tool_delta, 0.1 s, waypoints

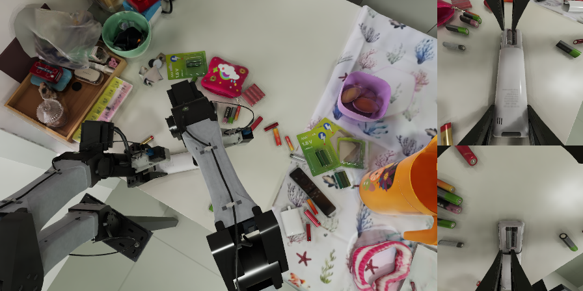R -28 709 174, 10 99 1, 20 -1 -98, 14. L -157 745 141, 71 69 12, 19 -2 -98, 48. Camera 758, 0 97 26, 100 0 0

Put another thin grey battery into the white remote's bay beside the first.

R498500501500498499499 L500500500500499499456
